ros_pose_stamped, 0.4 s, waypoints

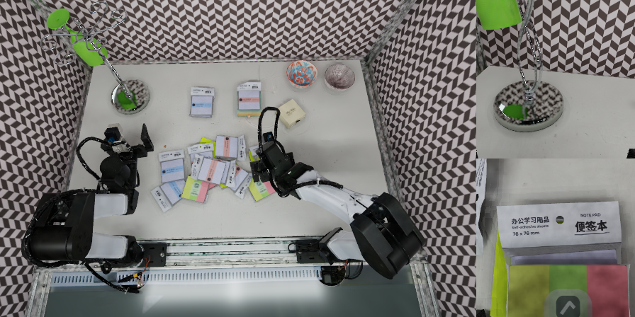R 283 -132 43, 50 11 -86, 22 -97 0, 95. L 377 316 135, 99 10 -9, 10 -99 4, 95. Camera 3 -25 891, 34 0 -94, -2 -100 0
right_pose: {position: {x: 0.2834, y: -0.1322, z: 0.0431}, orientation: {x: -0.958, y: -0.110, z: -0.262, w: 0.028}}
right_gripper: {position: 0.0946}
left_pose: {position: {x: 0.3766, y: 0.3161, z: 0.1350}, orientation: {x: -0.738, y: -0.050, z: -0.673, w: 0.021}}
left_gripper: {position: 0.0946}

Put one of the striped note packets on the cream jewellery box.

right_pose: {position: {x: 0.2843, y: -0.1374, z: 0.0376}, orientation: {x: -0.957, y: -0.110, z: -0.266, w: 0.025}}
